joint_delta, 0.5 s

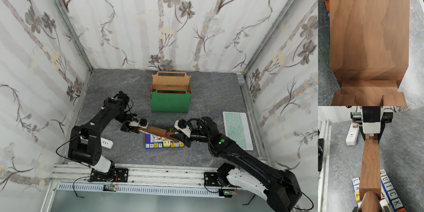R joints 41 57 33 -3 -33 -13, 179 -27 189, 20 90 -39, 97 -24 -6, 24. L joints -12 90 63 -66 35 94, 225 163 103, -19 -54 -82, -96 27 4, 23. Camera -122 33 974, 50 2 -86, 4 -100 0

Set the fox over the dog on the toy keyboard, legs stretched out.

R457468502486434480476 L510508499503440509477
